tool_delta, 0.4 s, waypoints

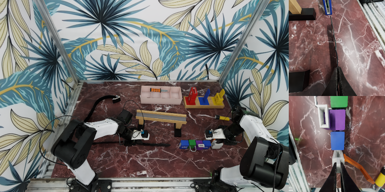R 414 787 325, -17 99 -1, 0 1 100, 8. L -13 828 330, 65 75 -13, -18 -2 -98, 4. Camera 865, 1 77 63, 100 -1 0

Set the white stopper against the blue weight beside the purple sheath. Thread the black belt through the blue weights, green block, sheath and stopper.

R507499500500504501492 L500500500500500500496
